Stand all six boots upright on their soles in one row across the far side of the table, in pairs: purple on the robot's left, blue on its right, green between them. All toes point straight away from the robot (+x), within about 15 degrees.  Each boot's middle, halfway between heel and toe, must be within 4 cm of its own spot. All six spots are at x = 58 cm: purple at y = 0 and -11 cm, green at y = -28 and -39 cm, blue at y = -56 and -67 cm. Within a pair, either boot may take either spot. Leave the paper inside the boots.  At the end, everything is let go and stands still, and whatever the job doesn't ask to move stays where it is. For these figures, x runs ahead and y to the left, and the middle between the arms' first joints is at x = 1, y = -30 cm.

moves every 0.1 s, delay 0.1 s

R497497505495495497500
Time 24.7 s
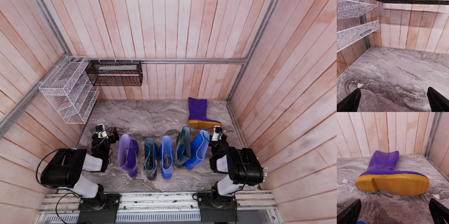C550 R576699378503518598600503497094 L410694377481514597598497520094

R493495509490490494500
R491495513486485490500
R489502513483483489500
R490517509477482488500
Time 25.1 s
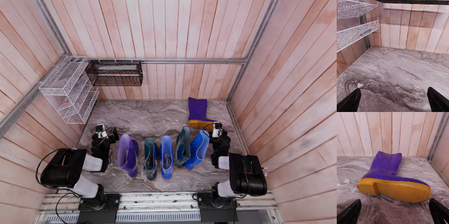C550 R575694382497522598600497504094 L410694377481514597598497520094

R490523504473482487500
R494516502474482487500
R496509500475483487500
R499506498475484487500
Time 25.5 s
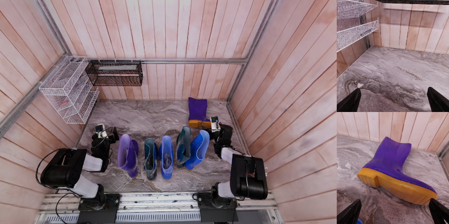C550 R575696387487543589597487520094 L410694377481514597598497520094

R500506497474484487500
R502508497473484488500
R503513496471485488500
R504517496470485488500
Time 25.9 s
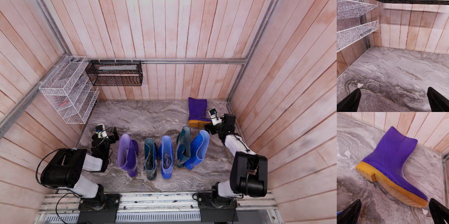C550 R577693391484563576590478538094 L410694377481514597598497520094

R504516496471485488500
R506516498472485488500
R507516499472485487500
R508516499472485487500
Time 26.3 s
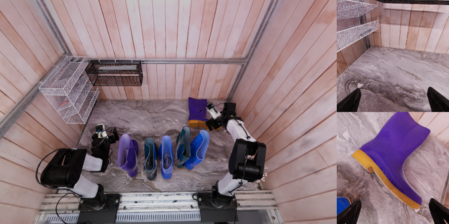C550 R580694396484580558581478554094 L410694377481514597598497520094

R508515499472485487500
R507514496473485488500
R505514494474485489500
R503513489477488491500
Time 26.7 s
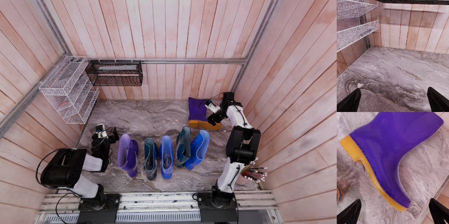C550 R584695403489591539571480567094 L410694377481514597598497520094

R501514486480490493500
R500514484482492494500
R499514487484493495500
R500513490486493496500
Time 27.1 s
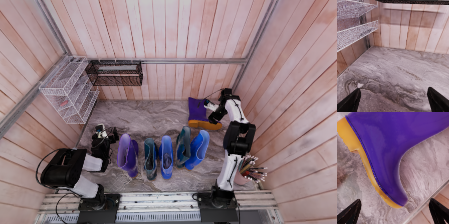C550 R585697403493596528565484574094 L410694377481514597598497520094

R500513492487494496500
R500512492487494496500
R498510491489495497500
R496508489491496499500
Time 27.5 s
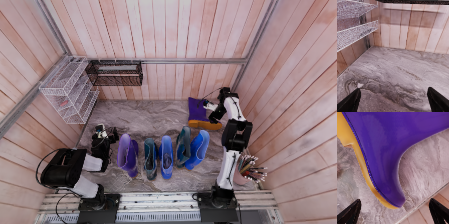C550 R587700404496598520561486578094 L410694377481514597598497520094

R496506488493497500500
R496505490494498500500
R496504491495498500500
R496504491495498500500
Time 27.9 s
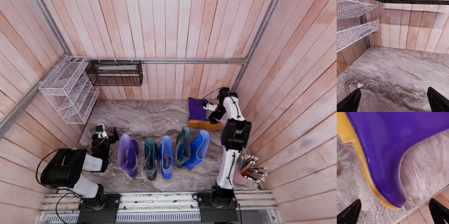C550 R587700403496598518560487579094 L410694377481514597598497520094

R496504493495498500500
R497503495496499500500
R499503498
hold
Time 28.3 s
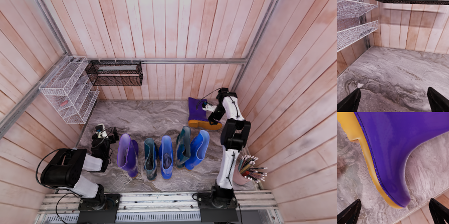C550 R586701401496599514559491580094 L410694377481514597598497520094

hold
hold
hold
hold
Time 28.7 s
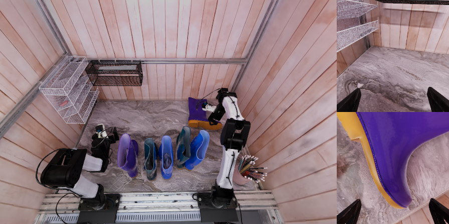C550 R586701401496599513559491580094 L410694377481514597598497520094

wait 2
R500515503
R499528505
R498539506
R498534505
R498529506
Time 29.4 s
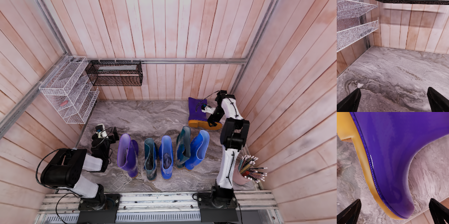C550 R586708402496599512559492581094 L410694377481514597598497520094

R498523507503500500500
R497521506
R497521505
R497518505
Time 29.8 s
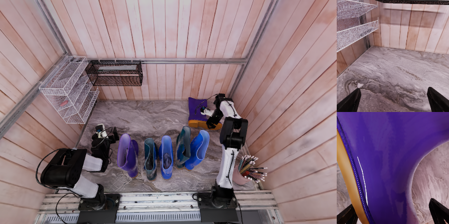C550 R586716403496599513559491581094 L410694377481514597598497520094

R497516504
R497515502
R497515501
R496516500
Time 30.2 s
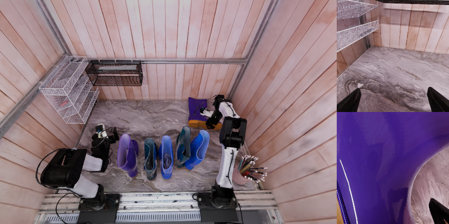C550 R586718404496599515559490580094 L410694377481514597598497520094

R496515499
R496512498
R497508498
R497506499
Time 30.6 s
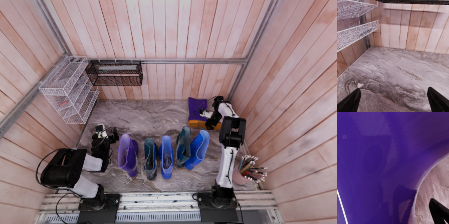C550 R585721404496599514558491581094 L410694377481514597598497520094

R497506498
R497506498
R498505497
R498503498
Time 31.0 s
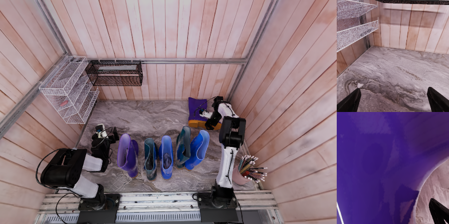C550 R585722405496599514558490581094 L410694377481514597598497520094

hold
hold
hold
hold
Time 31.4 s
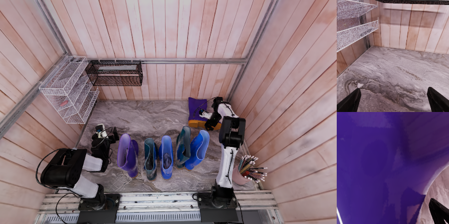C550 R585723404496599514558491581094 L410694377481514597598497520094

hold
hold
hold
R500499500500500500460 L500500500500500500492
R500499500500500500460 L500500500500500500492
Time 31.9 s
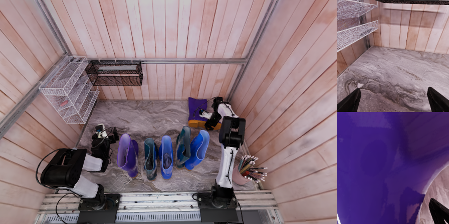C550 R585723404496599514559491580084 L410694377481514597598497520092

R500499501501500500460 L500500500500500500495
R500499501501500500460
R500499501500500500460
hold
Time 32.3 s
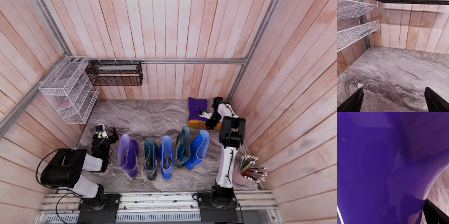C550 R585723404496599514559491580075 L410694377481514597598497520086

R498490508504500501490
R497482516509499502490
R496473523513499503490
R494465529516499504490
R492452528517498505490 L506486503498502499500
R490439527518497506490 L512472506497503498500
R484426526522493508490 L519460510496505497500
R484428525522493507490 L516471509496504497500
R486434523520493506490 L509499504492502498500
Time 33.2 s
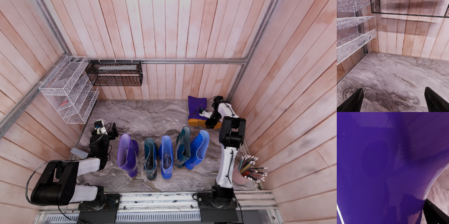C550 R583718406493598517558490581075 L414680379485510598599495516086

R482430521522491508490 L511506503487503498500
R476431519524487510490 L520491506488505497500
R470428519528483512490 L528470510491507496500
R473433519526486510490 L521471508495505497500
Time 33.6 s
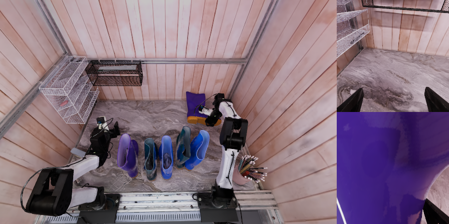C550 R580712406487596524553486584075 L419678381490521597599495512086

R471435522528484511490 L521480505492505497500
R468438524530483512490 L523487503489505497500
R473444521527485511490 L520487502491505497500
R470442521529484512490 L523476502493505496500
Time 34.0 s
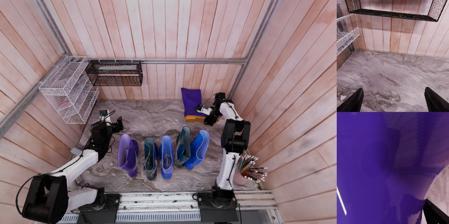C550 R575707406479593531545481587075 L425673383495526596600493507086

R468438524532482513490 L525475501493505496500
R472439523530485512490 L522478501494504497500
R468436523531483512490 L524475501495505497500
R465435524533481513490 L525478500493505497500
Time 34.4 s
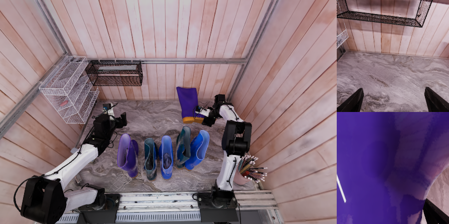C550 R569706406469588537537476590075 L433665385502531595599490502086

R469438522530484512490 L521483499493504497500
R467437520531482513490 L525480500493504497500
R465436520533481514490 L527482499492504497500
R470437518531483513490 L523486499493504498500
